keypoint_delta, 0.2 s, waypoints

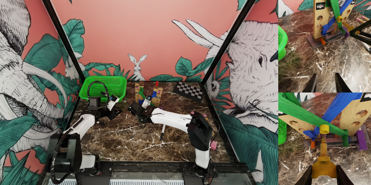R 39 739 461, 7 69 72, 94 18 -28, 39. L -130 730 451, 70 54 47, 64 -18 -75, 32. Camera 879, 1 77 64, 100 -1 0

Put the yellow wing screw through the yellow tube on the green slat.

R500501499539508489465493511 L500500500503499496498501503
